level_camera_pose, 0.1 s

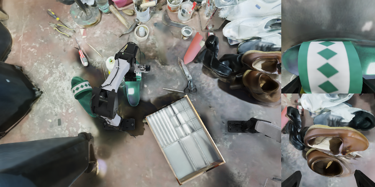R 581 697 202, 0 88 47, 100 0 1, 92. L -134 946 252, 0 100 0, 3 0 -100, 91. Camera 1011, -8 99 12, 100 9 0
R645674300500588547600500501092 L467736313500600500503500400091

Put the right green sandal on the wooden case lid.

L466740314500600500504499400092
